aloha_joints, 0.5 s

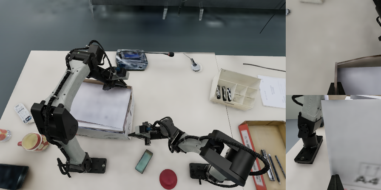R joints 55 104 30 64 -42 -4, 142 87 131, -12 98 -13, 99 11 -5, 0. L joints -8 114 104 -79 51 88, 362 129 210, -9 -78 -62, -99 12 1, 4. Camera 58 26 835, 38 2 -92, 5 -100 0
[-0.137, 1.989, 1.823, -1.384, 0.892, 1.539, 0.04, 0.960, 1.823, 0.525, 1.125, -0.725, -0.069, 0.00]

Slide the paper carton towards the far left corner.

[-0.119, 1.998, 1.863, -1.436, 0.955, 1.580, 0.00, 1.012, 1.856, 0.598, 1.146, -0.587, -0.061, 0.00]
